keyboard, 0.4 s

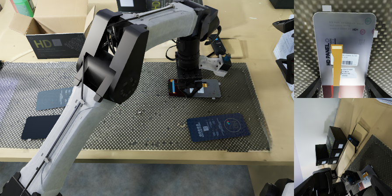R 310 363 443, -22 43 88, 31 88 -35, 93. L 120 545 474, 12 99 0, -2 1 -100, 73. Camera 559, -1 79 62, 100 1 0

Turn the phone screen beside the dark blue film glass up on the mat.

L> d16 r41 w10 i1 q11 l9 x7
